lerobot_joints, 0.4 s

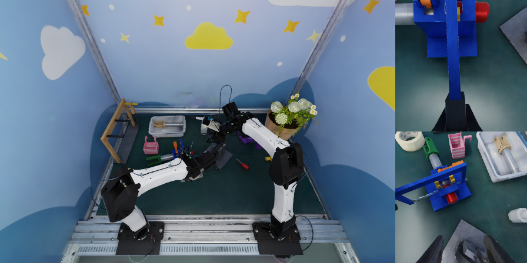R joints 26 115 105 -50 -34 -44, 401 -8 193, 13 69 -72, 98 -19 1, 47. L joints -55 91 66 -56 -25 -68, 237 94 111, 44 13 -89, 26 -97 -1, 16. Camera -142 54 870, 65 0 -76, 0 -100 0
{"right_j1.pos": 25.6, "right_j2.pos": 114.9, "right_j3.pos": 104.8, "right_j4.pos": -50.0, "right_j5.pos": -34.3, "right_j6.pos": -44.4, "right_grip.pos": 50, "left_j1.pos": -54.8, "left_j2.pos": 91.4, "left_j3.pos": 66.0, "left_j4.pos": -55.5, "left_j5.pos": -25.2, "left_j6.pos": -67.8, "left_grip.pos": 17}

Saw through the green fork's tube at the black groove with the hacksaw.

{"right_j1.pos": 25.6, "right_j2.pos": 114.9, "right_j3.pos": 104.8, "right_j4.pos": -50.0, "right_j5.pos": -34.3, "right_j6.pos": -44.4, "right_grip.pos": 50, "left_j1.pos": -54.9, "left_j2.pos": 89.7, "left_j3.pos": 64.5, "left_j4.pos": -54.6, "left_j5.pos": -25.4, "left_j6.pos": -67.3, "left_grip.pos": 0}
